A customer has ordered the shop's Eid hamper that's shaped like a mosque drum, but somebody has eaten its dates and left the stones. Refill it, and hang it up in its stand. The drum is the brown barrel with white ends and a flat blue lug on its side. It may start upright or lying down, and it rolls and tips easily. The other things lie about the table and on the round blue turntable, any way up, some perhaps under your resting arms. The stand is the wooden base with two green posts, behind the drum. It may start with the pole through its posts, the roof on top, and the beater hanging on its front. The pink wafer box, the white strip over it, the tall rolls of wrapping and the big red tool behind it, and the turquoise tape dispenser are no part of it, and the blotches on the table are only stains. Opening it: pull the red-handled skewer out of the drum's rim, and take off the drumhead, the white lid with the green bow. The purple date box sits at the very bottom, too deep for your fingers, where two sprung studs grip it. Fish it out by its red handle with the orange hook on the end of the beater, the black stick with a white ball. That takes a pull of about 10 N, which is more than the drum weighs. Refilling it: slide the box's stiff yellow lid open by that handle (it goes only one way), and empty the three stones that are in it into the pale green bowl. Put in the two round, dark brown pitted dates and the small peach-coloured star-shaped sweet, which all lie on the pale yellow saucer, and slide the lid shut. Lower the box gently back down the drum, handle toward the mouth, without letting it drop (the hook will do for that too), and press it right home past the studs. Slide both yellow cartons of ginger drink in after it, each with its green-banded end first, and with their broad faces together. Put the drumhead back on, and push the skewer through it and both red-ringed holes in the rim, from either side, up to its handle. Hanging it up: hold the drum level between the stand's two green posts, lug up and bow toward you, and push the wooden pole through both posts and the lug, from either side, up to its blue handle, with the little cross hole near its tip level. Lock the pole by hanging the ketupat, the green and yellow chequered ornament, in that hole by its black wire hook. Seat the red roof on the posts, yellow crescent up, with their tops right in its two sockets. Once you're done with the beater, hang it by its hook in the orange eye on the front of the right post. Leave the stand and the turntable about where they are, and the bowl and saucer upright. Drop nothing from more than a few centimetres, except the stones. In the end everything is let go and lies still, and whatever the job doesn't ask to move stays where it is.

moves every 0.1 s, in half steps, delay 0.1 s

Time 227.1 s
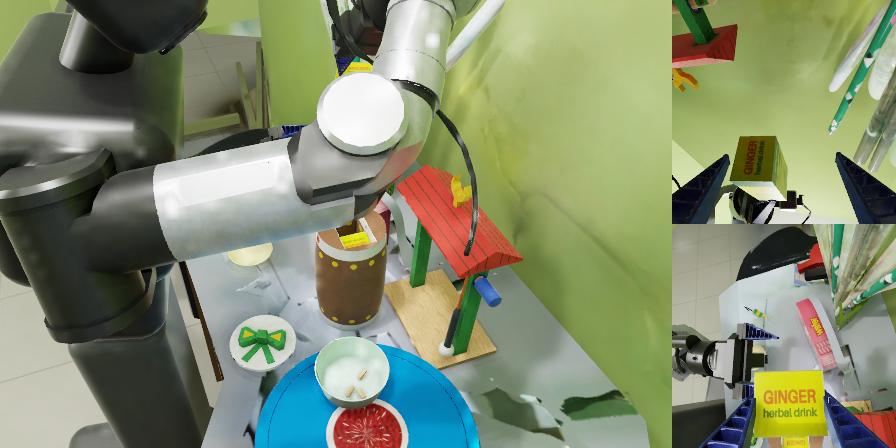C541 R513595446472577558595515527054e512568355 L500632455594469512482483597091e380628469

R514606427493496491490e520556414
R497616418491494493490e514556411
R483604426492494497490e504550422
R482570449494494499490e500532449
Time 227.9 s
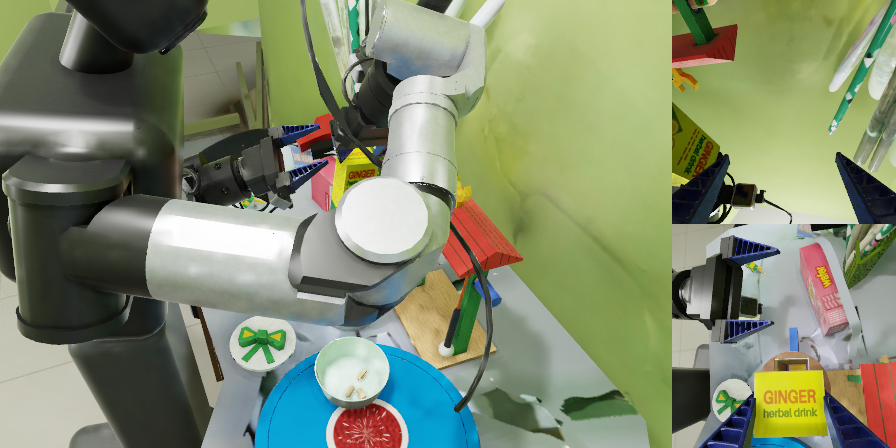C541 R513621428474581552594511531054e515581335 L500632455594469512482483597091e380628469

hold
R502506500
R502508502502502502490
R502510502504502503490
R502510502
R502508502502500502490
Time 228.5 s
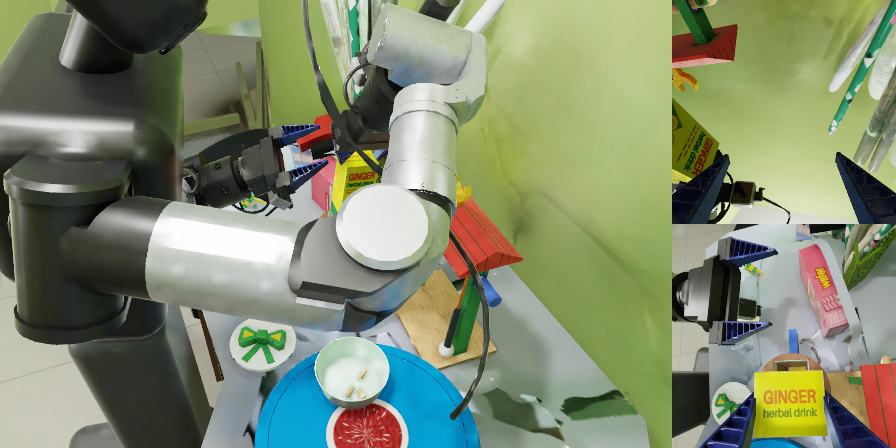C541 R513623428474580553595511530054e515582334 L500632455594469512482483597091e380628469

R500510502504500503490
R499510504
R500508502502500502490
R500508502504500503490
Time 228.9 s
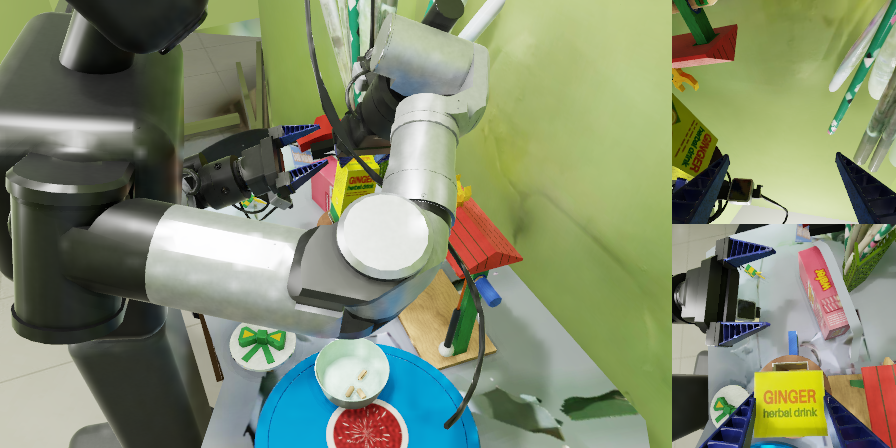C541 R514624429473579555595512530054e515584333 L500632455594469512482483597091e380628469

R502510502
R502510502504500503490
R501510504
R504506503
